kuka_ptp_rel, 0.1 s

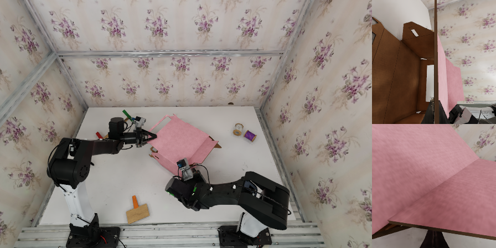R joints 65 89 36 -8 59 24, 252 -105 87, 88 -14 -45, 12 -86 50, 0. L joints -9 113 59 26 67 -51, 410 86 137, 20 -96 -20, -17 -23 96, 3. Camera -141 -57 885, 65 -1 -76, -1 -100 1

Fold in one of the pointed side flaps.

R: PTP_REL {A1 0.13, A2 -0.21, A3 -0.30, A4 0.05, A5 0.15, A6 -0.01}
L: GRIP(0.0)
